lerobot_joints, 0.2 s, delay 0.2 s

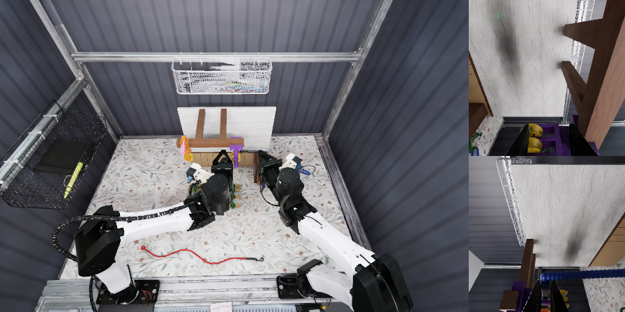R joints 26 64 37 27 7 90, 362 -156 305, 95 31 -1, -1 0 -100, 8. L joints -60 98 66 32 -58 -90, 350 -28 308, 100 -5 0, 0 0 100, 36. Camera -131 -53 891, 64 -2 -77, -2 -100 0
{"right_j1.pos": 25.7, "right_j2.pos": 63.6, "right_j3.pos": 36.5, "right_j4.pos": 26.8, "right_j5.pos": 7.1, "right_j6.pos": 90.2, "right_grip.pos": 9, "left_j1.pos": -60.4, "left_j2.pos": 98.2, "left_j3.pos": 66.3, "left_j4.pos": 31.9, "left_j5.pos": -57.6, "left_j6.pos": -89.6, "left_grip.pos": 40}

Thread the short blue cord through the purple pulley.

{"right_j1.pos": 27.8, "right_j2.pos": 65.6, "right_j3.pos": 37.5, "right_j4.pos": 28.4, "right_j5.pos": 10.1, "right_j6.pos": 89.5, "right_grip.pos": 0, "left_j1.pos": -60.4, "left_j2.pos": 98.2, "left_j3.pos": 66.3, "left_j4.pos": 31.9, "left_j5.pos": -57.6, "left_j6.pos": -89.6, "left_grip.pos": 39}
